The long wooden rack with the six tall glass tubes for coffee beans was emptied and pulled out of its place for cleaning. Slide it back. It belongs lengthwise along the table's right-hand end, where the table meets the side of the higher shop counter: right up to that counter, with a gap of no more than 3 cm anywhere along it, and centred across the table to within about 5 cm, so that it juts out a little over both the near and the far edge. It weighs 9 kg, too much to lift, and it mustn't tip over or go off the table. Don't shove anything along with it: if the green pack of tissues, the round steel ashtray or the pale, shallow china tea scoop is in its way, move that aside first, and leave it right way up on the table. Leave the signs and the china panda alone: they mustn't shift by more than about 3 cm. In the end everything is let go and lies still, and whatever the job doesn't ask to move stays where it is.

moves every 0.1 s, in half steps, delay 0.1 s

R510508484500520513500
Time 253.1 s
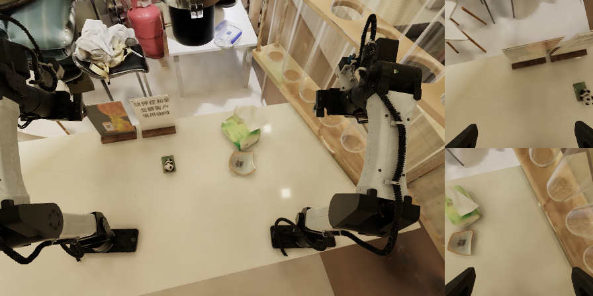C559 R580639369502588547600498500094 L401637363497589545600503502094

R519514467500542525500
R533524441499566534500
R540520424502582539500
R545524412504594539500
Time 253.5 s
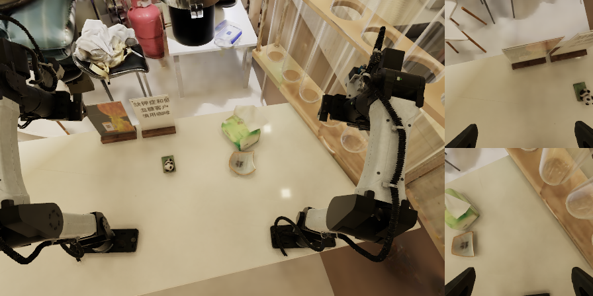C559 R584643363503590543597507478094 L401637363497589545600503502094

R549534404504602539500
R546544403502606539500
R545548405502608539500
R540550411504608537500
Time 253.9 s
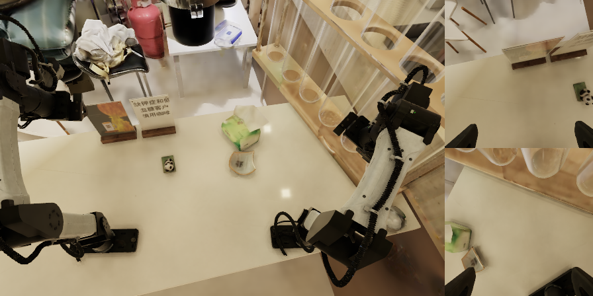C559 R594650348510592538569522431094 L401637363497589545600503502094

R537552414505608534500
R538554418504608532500
R542554421505610528500
R549558425505610528500
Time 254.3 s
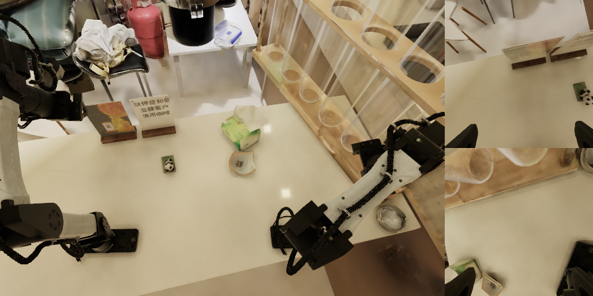C559 R602660333515594529514527405094 L401637363497589545600503502094

R555562425506610525500
R566562426507610527500
R574564430507610529500
R585562439514610535500
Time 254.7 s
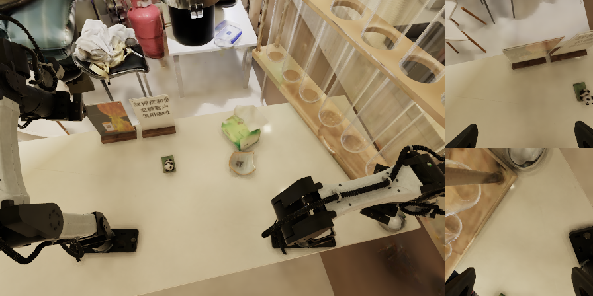C559 R612670320516597520453526415094 L401637363497589545600503502094

R591564445519612540500
R603556460526612540500
R612544476531612538500
R624534493531600532500
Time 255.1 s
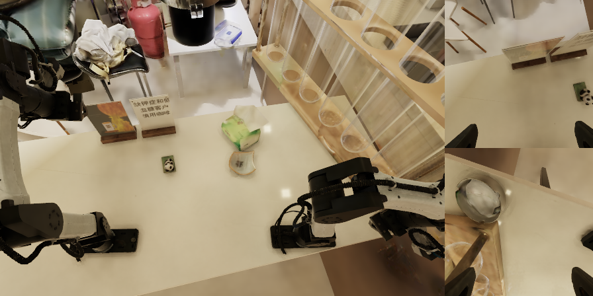C559 R627682310503598521410512457094 L401637363497589545600503502094

R635532502531592525500
R600542516524566522500
R562548522517544520500
R528528520511524513500
